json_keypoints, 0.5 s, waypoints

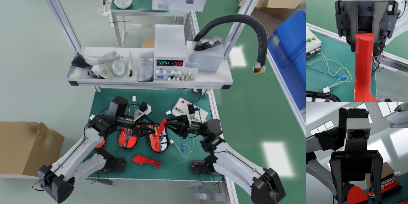R 138 -29 298, 8 98 17, 91 0 -42, 18. L 128 35 268, -6 -94 -34, -91 -9 40, 55. Camera -147 31 971, 50 1 -86, 2 -100 1
{"right": {"points": [128.2, -147.1, 277.6, 120.3, -29.2, 306.0, 155.2, -29.2, 289.9]}, "left": {"points": [134.8, 147.8, 309.0, 93.5, 32.0, 283.0, 161.8, 38.7, 252.7]}}

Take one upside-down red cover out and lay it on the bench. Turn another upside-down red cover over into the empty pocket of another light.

{"right": {"points": [128.0, -147.2, 273.6, 123.0, -29.1, 300.2, 152.8, -29.3, 286.3]}, "left": {"points": [131.6, 125.3, 308.6, 90.6, 8.9, 284.6, 159.5, 14.7, 255.6]}}
